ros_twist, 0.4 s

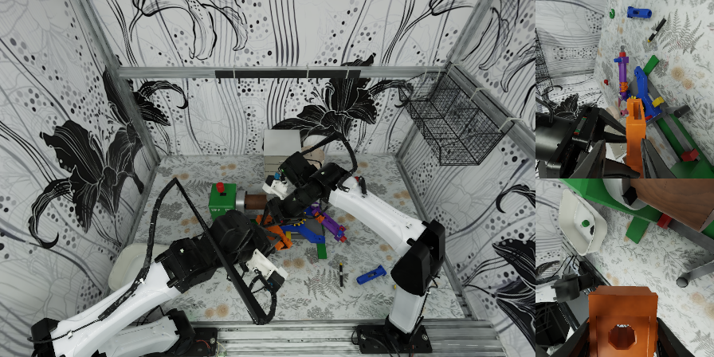R 255 47 231, -12 62 -77, 40 -68 -61, 56. L 175 44 269, 42 -69 -59, -35 48 -81, 31. Camera -125 60 884, 64 -1 -77, -1 -100 0

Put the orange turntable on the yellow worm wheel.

right_twist: {linear: {x: -0.001, y: 0.000, z: 0.000}, angular: {x: 0.00, y: 0.00, z: 0.00}}
right_gripper: {position: 0.038}
left_twist: {linear: {x: 0.001, y: 0.000, z: -0.003}, angular: {x: 0.01, y: 0.00, z: -0.01}}
left_gripper: {position: 0.030}
